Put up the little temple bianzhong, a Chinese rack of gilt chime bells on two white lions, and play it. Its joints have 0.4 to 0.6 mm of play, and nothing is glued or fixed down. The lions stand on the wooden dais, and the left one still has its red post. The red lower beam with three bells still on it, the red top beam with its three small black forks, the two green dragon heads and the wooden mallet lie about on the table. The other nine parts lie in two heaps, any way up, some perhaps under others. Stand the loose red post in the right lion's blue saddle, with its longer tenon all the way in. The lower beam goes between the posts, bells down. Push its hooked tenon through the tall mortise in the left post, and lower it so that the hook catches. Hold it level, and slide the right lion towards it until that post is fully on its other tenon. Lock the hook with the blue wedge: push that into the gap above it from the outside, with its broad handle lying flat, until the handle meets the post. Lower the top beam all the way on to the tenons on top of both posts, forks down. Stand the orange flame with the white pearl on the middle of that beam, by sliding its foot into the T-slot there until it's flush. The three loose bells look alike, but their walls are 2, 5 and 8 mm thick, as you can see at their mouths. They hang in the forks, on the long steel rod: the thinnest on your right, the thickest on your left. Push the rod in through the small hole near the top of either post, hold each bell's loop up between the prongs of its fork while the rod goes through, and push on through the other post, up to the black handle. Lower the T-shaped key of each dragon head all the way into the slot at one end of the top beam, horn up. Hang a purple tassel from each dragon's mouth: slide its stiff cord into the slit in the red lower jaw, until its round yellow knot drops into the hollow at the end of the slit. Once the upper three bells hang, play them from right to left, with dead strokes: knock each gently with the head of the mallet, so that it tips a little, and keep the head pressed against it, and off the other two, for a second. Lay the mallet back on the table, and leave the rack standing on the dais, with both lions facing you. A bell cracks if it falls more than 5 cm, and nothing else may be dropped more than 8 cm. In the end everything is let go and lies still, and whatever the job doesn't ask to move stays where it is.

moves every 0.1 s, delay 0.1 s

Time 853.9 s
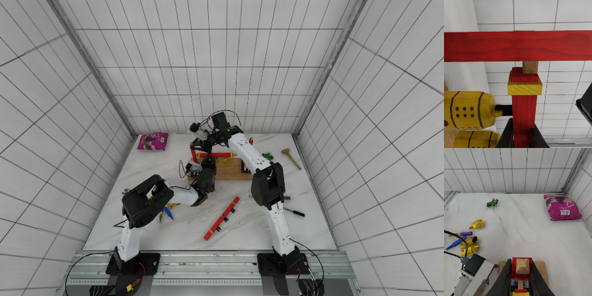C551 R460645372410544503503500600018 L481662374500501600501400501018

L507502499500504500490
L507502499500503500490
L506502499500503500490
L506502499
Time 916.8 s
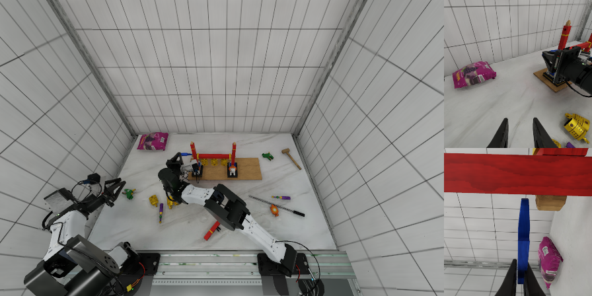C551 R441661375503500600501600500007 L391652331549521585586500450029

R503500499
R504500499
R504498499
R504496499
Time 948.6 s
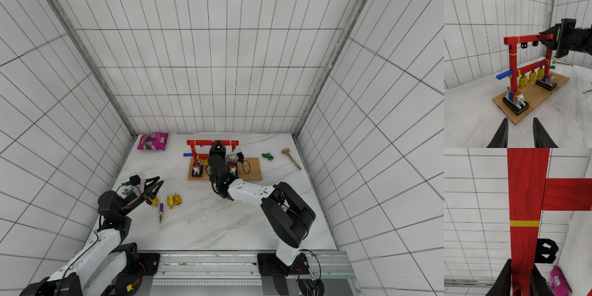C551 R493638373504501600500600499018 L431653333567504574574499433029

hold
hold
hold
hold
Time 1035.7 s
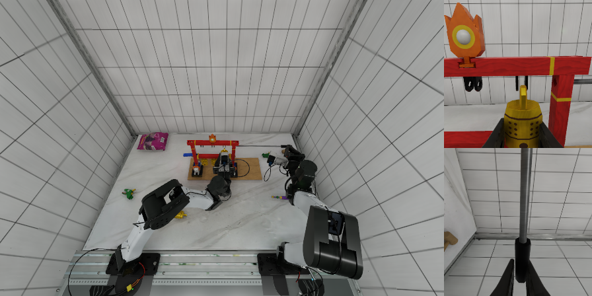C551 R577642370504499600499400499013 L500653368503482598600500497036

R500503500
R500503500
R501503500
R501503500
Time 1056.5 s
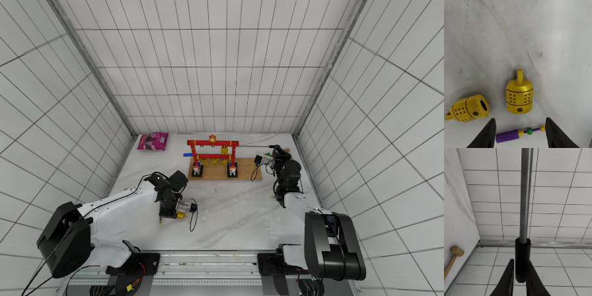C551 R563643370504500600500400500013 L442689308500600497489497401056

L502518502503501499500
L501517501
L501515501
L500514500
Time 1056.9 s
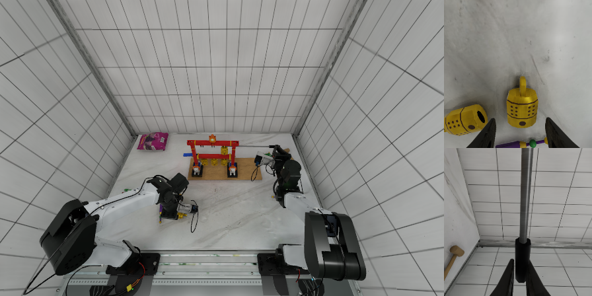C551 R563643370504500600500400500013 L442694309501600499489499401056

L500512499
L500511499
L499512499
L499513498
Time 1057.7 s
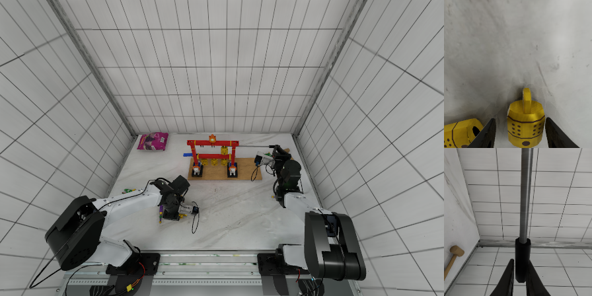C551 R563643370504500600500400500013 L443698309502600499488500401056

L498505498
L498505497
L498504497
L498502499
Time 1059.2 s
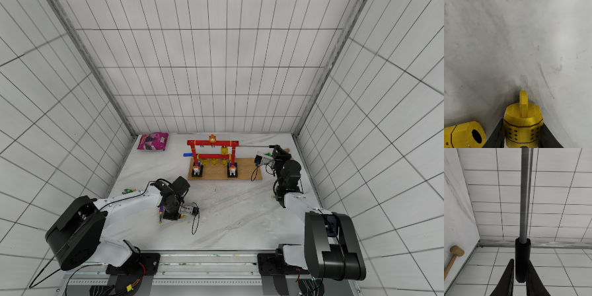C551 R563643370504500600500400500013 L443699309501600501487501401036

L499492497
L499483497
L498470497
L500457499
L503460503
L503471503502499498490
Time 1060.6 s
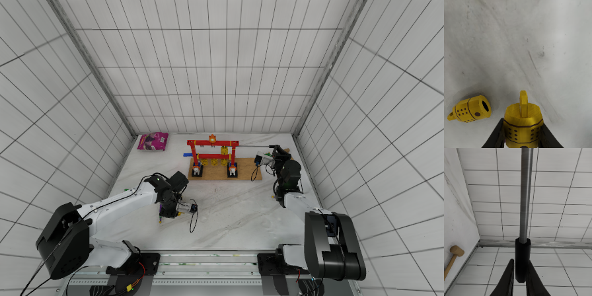C551 R563643370504500600500400500013 L442688309500600500487500401036

hold
hold
hold
hold
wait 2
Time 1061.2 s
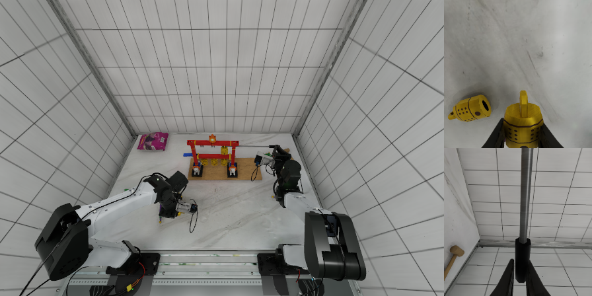C551 R563643370504500600500400500013 L442688308501600499487499401036

hold
hold
L508503514507497499490
L515505528513495498490
L516506531514494498490
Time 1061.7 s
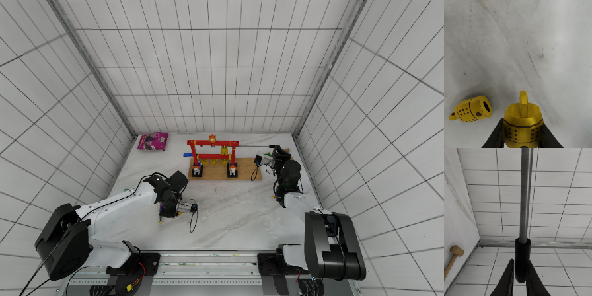C551 R563643370504500600500400500013 L444688310502600502488503401036

L519506538517491498490
L521505543520490497490
L518504538518490497490
L521501542520489495490
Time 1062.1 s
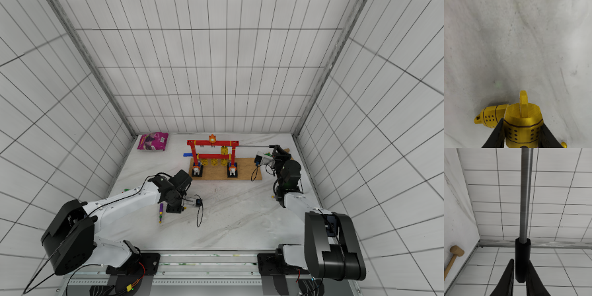C551 R563643370504500600500400500013 L449690319504599516494516401036

L523499545522488494490
L519499537518489495490
L521496540520488493490
L523494543521486492490
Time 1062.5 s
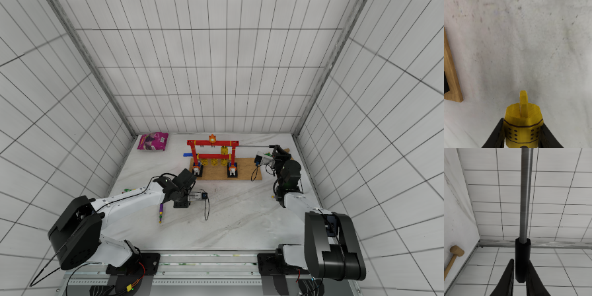C551 R563643370504500600500400500013 L455690329508594532504532405036

L528491547524485489490
L530488548525484488490
L530483548526483485490
L530479547526483484490
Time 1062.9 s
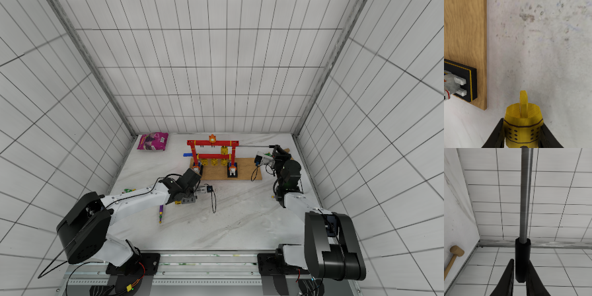C551 R563643370504500600500400500013 L463689338512586550517547414036

L529476545526482482490
L529474543526482481490
L528471541525482479490
L526469539525482478490
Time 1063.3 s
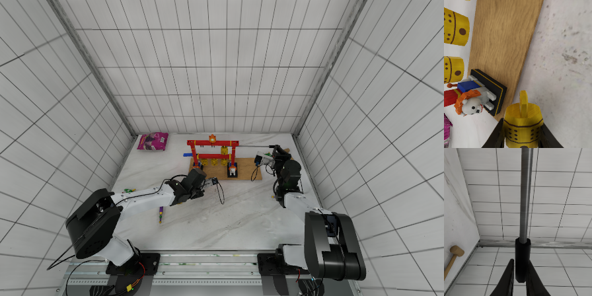C551 R563643370504500600500400500013 L470685346516575564532558425036

L524467536524482477490
L524465533524482476490
L522464530523482475490
L520462527523483474490
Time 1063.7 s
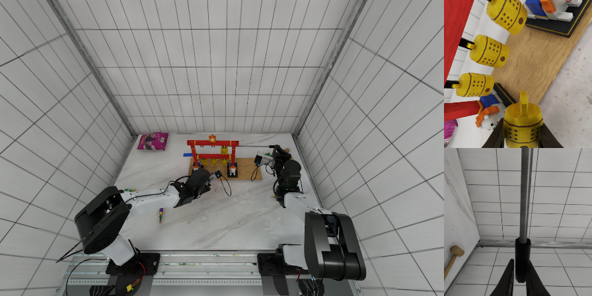C551 R563643370504500600500400500013 L477679354519558579553562442036

L518461525522483472490
L516461522521483471490
L514462519520483471490
L512462516520483470490
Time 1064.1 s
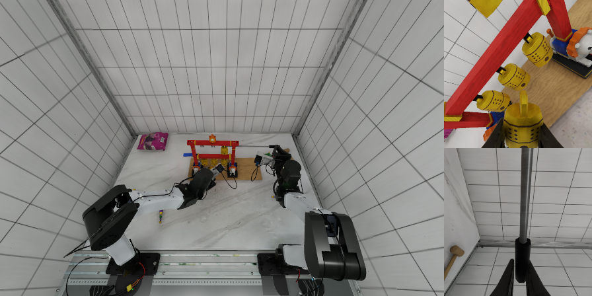C551 R563643370504500600500400500013 L482673358520544587568558455036

L510461514520484470490
L507461511519484469490
L505461509518485468490
L503462507518485467490
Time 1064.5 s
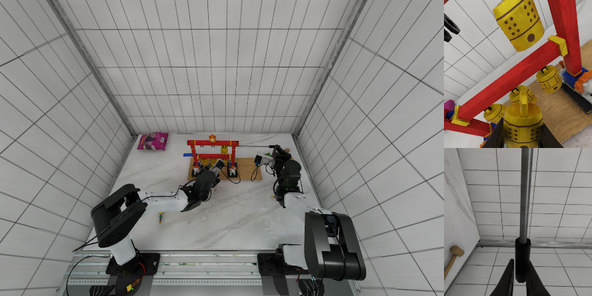C551 R563643370504500600500400500013 L486666360518528594584546470036

L501465504517486467490
L499467502516486466490
L497468501515487466490
L495469501515487465490
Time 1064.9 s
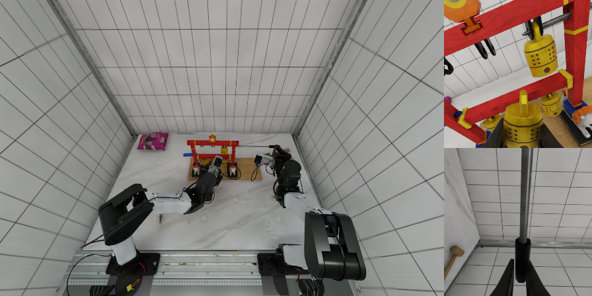C551 R563643370504500600500400500013 L488659361514511598596524483036

L494474508513489471490
L493478513510490476490
L492482514508492482490
L492486511506494486490
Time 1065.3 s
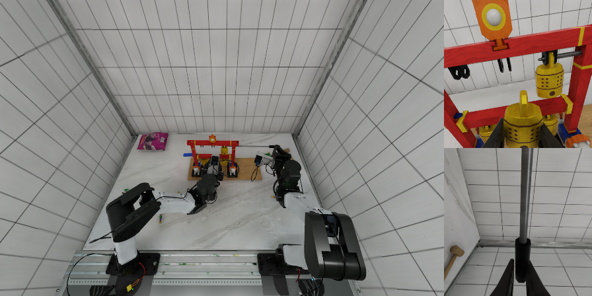C551 R563643370504500600500400500013 L489654363511503599599509489036

L491492511505494489490
L491496511504495491490
L493497512503496493490
L493497511503496493490
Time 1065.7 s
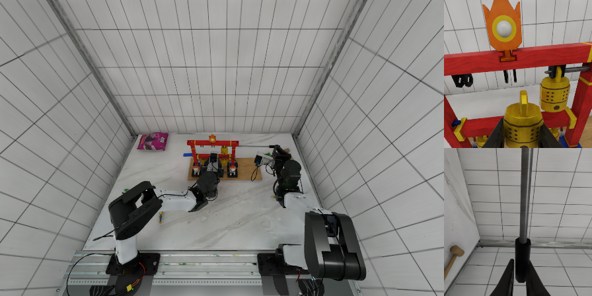C551 R563643370504500600500400500013 L488654365509501600599506491036

L495496512503497494490
L496497509503497494490
L497499506502498495490
L497500503502498495490
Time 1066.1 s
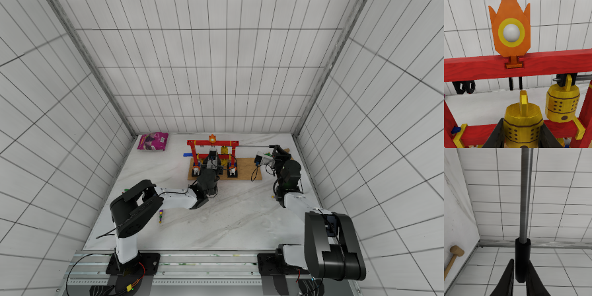C551 R563643370504500600500400500013 L487653368507500600600505493036

L497500503502498495490
L496500503502498495490
L496500503502498496490
L497499502502498496490
L497497501502498496490
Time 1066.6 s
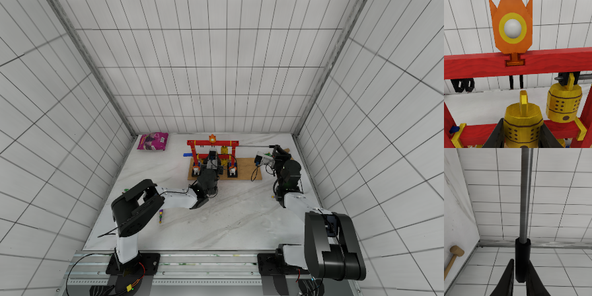C551 R563643370504500600500400500013 L487654368507500600600503493036

L498496500502499497490
L498496500
L498498500
hold
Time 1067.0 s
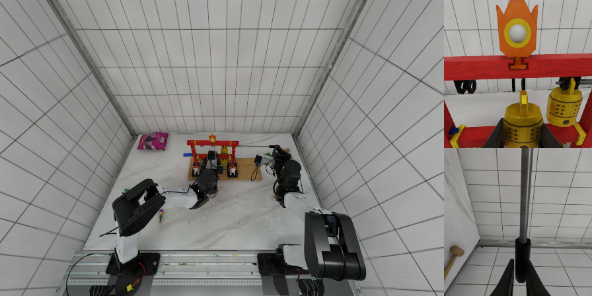C551 R563643370504500600500400500013 L487652368507498600600500493036

hold
L499502500
L499502500
L499502500
L500502500
hold
L500502500
hold
L500502501
L499502502
L499502503
L499502503499499500490
L501502502
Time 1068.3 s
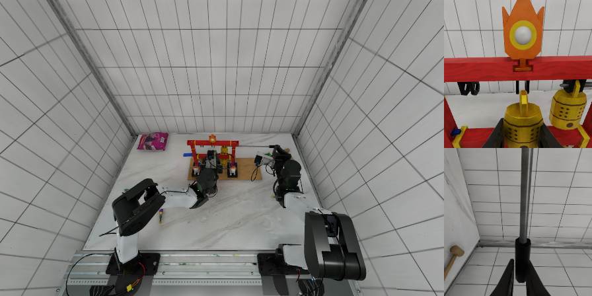C551 R563643370504500600500400500013 L486652369505498600600500495036

L502502501
L502501501
L502499501
L502499501
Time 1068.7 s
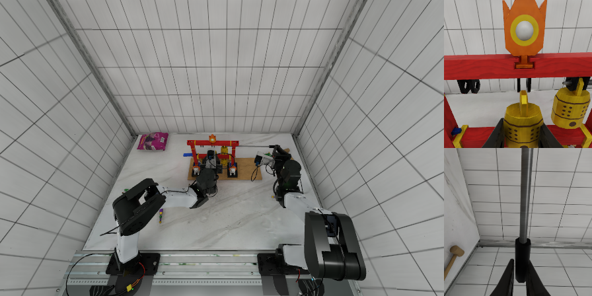C551 R563643370504500600500400500013 L486653369505498600600500495036

L502499501
hold
L501501501
L500501502
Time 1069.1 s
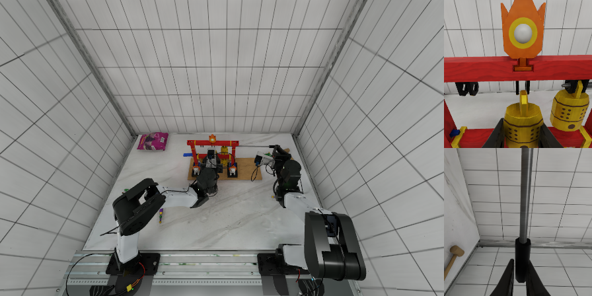C551 R563643370504500600500400500013 L486653369505499600600500495036

L500500502
L500499503
L500499503
L500499503
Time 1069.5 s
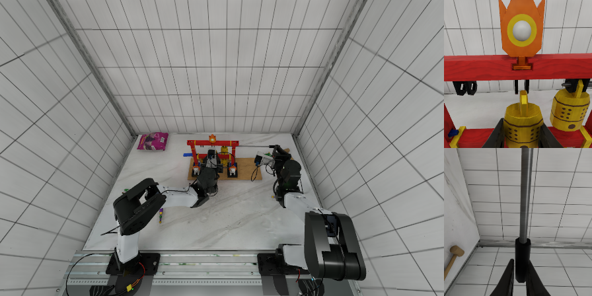C551 R563643370504500600500400500013 L486653370505499600600500495036

L500500503
L500500503
L500499504
L500499504
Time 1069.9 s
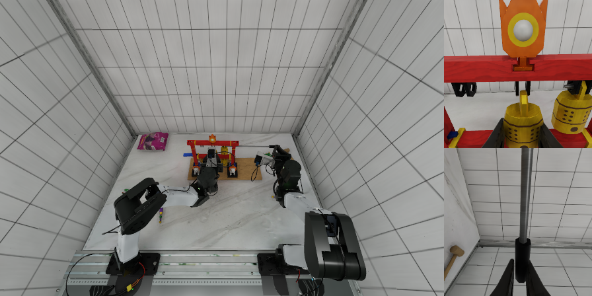C551 R563643370504500600500400500013 L486653371504499600600500496036

L501498504
L500498505
L500498505
L500499505
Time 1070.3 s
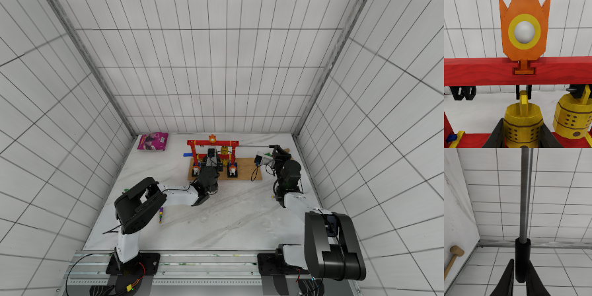C551 R563643370504500600500400500013 L486653372504499600600500496036

L500499506
L500499506
L500499506
L500499504
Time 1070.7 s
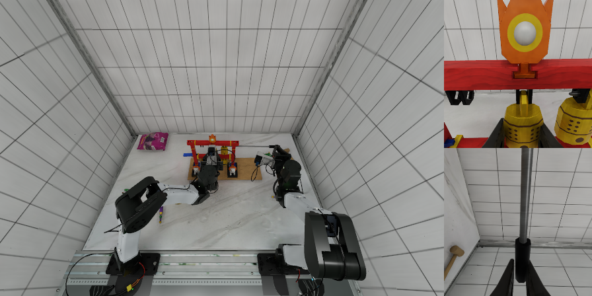C551 R563643370504500600500400500013 L486653373504499600600500496036

L500499503
L500499502
L500499502
hold
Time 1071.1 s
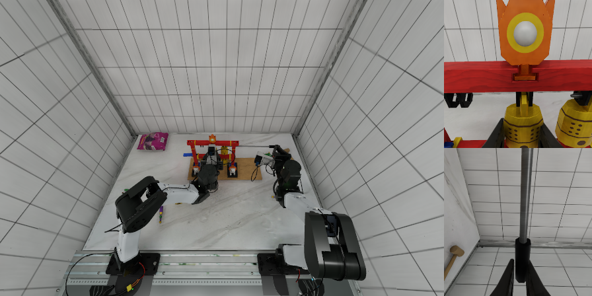C551 R563643370504500600500400500013 L486653374504499600600500496036

hold
hold
hold
hold
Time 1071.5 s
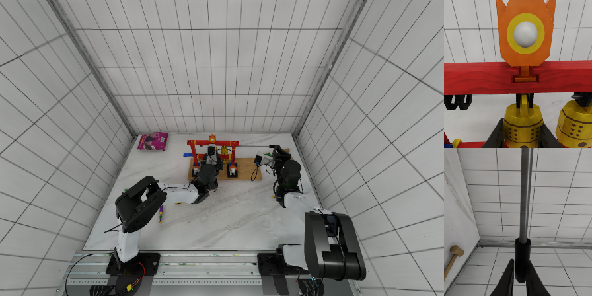C551 R563643370504500600500400500013 L486653374505499600600500495036

R497500500 L500499500500500500509
R494500500
R491500500
R489500500
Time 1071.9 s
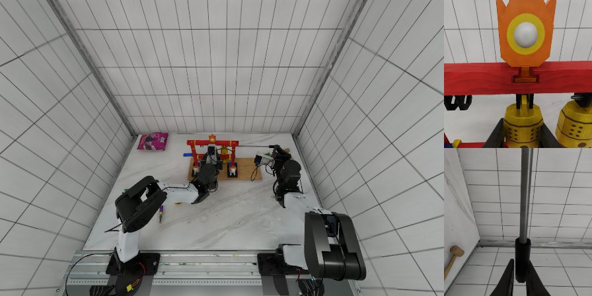C551 R561643370504500600500400500013 L486653374505499600600500495036

R489500500
R489500500
R489500500
R489500501
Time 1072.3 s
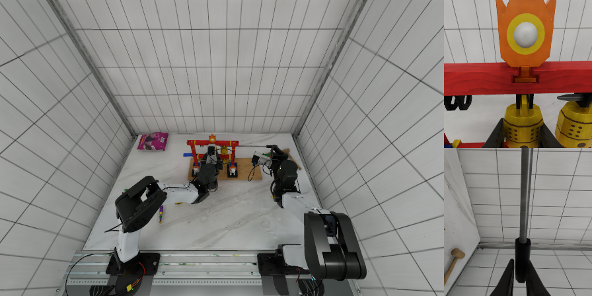C551 R558643370504500600499400500013 L486653374505499600600500495036

R489500501
R489500501
R492500501
R495500501
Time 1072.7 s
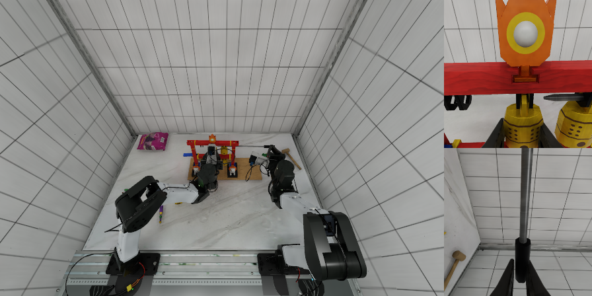C551 R556643370504500600499400500013 L486653374505499600600500495036

R497500501
R497500501
R498500501
R498500501
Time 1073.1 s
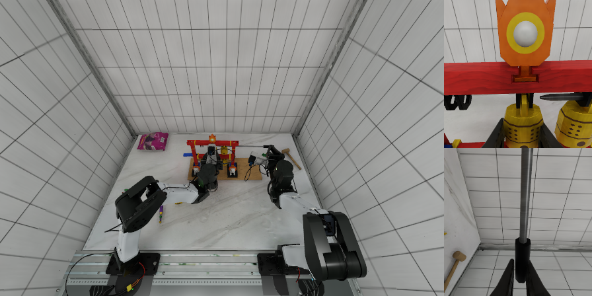C551 R556643370504500600499400500013 L486653374505499600600500495036

hold
hold
hold
hold
L500498500
hold
hold
hold
L500498500
L500498500
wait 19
R499500500 L500498500
R497500500 L500498500
R496500500
R495500500
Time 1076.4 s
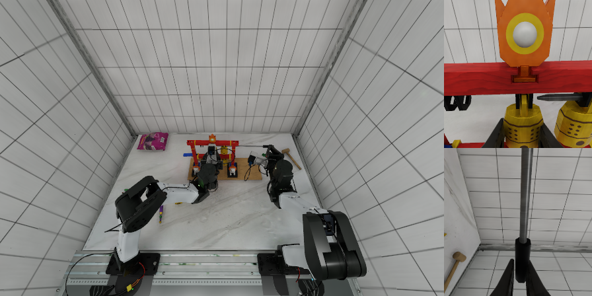C551 R555643370504500600499400500013 L486653374505499600600500495036

R495500500
R495500500
R495501500
R495501500
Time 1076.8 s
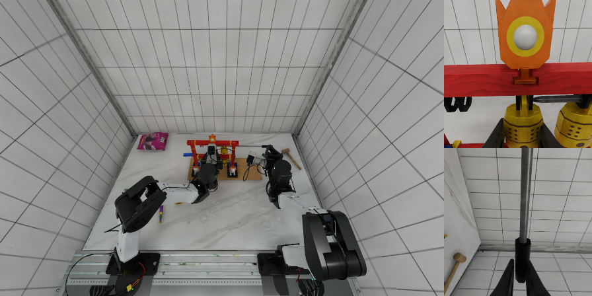C551 R554643370504500600499400500013 L486652374505499600600500495036

R496501501
R495500501
R494500501
R494500500
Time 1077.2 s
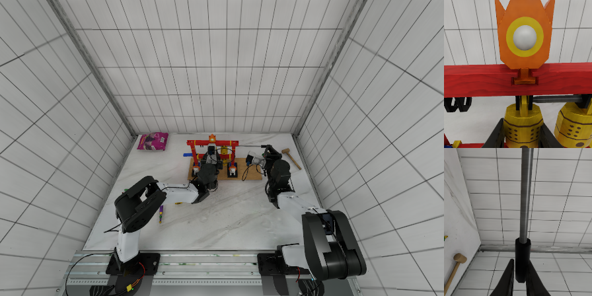C551 R552643371504500600499400500013 L486652374505499600600500495036

R495501500
R496501500
R496501500
R495501500
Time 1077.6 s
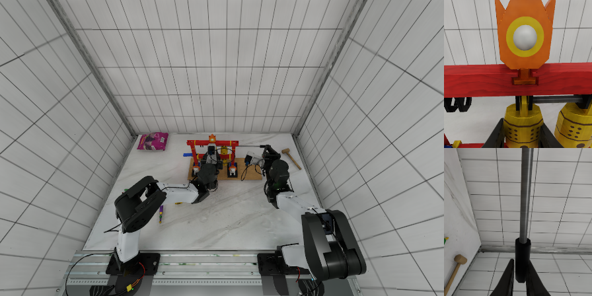C551 R551643371504500600499400500013 L486652374505499600600500495036

R494500500
R494500501
R494500501
R496500501
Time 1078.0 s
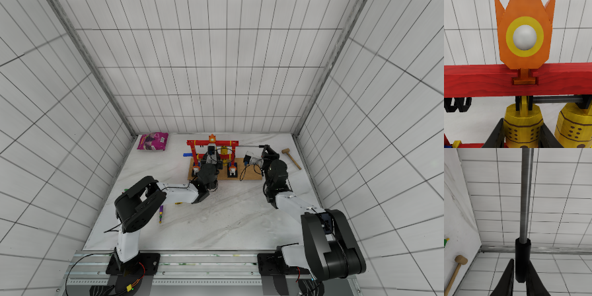C551 R550643371504500600499400500013 L486652374505499600600500495036

R496500500
R497500500
R498500500
hold
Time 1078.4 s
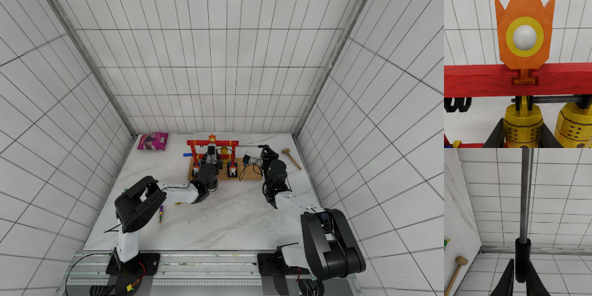C551 R550643371504500600499400500013 L486652374505499600600500495036

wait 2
R498500500 L500500500500500500514
R498500500 L500500500500500500511
L500500500500500500505
hold
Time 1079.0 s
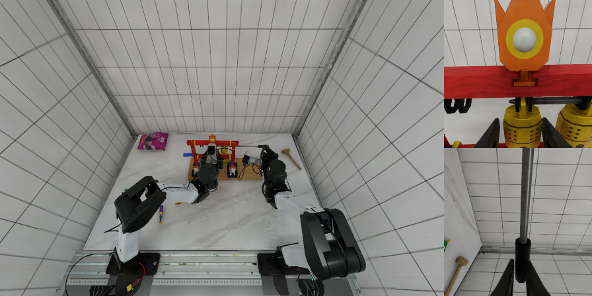C551 R549643371504500600499400500013 L486652374505499600600500495048

hold
hold
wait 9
R500500500500500500514 L501502484
R500500500500500500513 L502504470499501501500
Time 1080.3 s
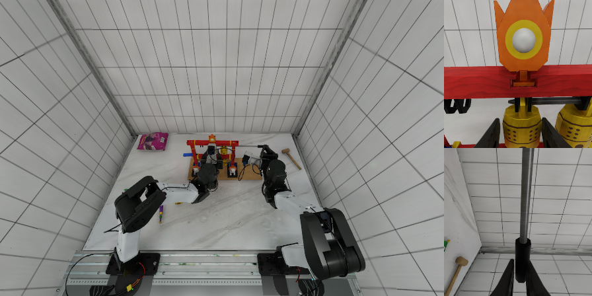C551 R549643371504500600499400500021 L486652373505499600600500495047

R500500500500500500508 L500504470
R502500500 L494511476493502503500
R503500500 L485519485488503506500
R502500500 L476533490480504509505
